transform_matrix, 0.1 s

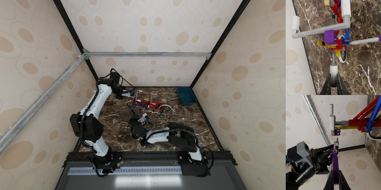R 280 136 221, 97 22 10, 5 25 -97, 9. L 404 187 241, 34 -38 -86, -88 21 -43, 11. Camera -55 63 793, 65 -1 -76, -1 -100 1
right matrix: 0.236 0.046 0.971 0.280 -0.943 0.253 0.218 0.136 -0.235 -0.967 0.103 0.221; gripper: 0.009
left matrix: -0.341 -0.878 0.336 0.404 -0.903 0.206 -0.377 0.187 0.262 -0.433 -0.863 0.241; gripper: 0.011

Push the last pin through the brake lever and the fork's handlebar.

right matrix: 0.180 0.034 0.983 0.286 -0.950 0.267 0.164 0.136 -0.257 -0.963 0.080 0.209; gripper: 0.000
left gripper: 0.000
